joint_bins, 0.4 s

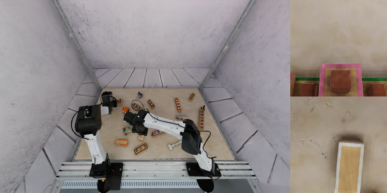R joints 64 127 113 -70 4 75, 214 96 94, 9 4 -99, -20 -98 -6, 57. L joints 8 119 63 21 3 1, 529 374 48, 81 7 -58, 9 -100 1, 31. Camera -43 62 784, 65 0 -76, 0 -100 0

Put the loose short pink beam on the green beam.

130 132 127 128 121 135 159 128 128 128 128 128 128 0
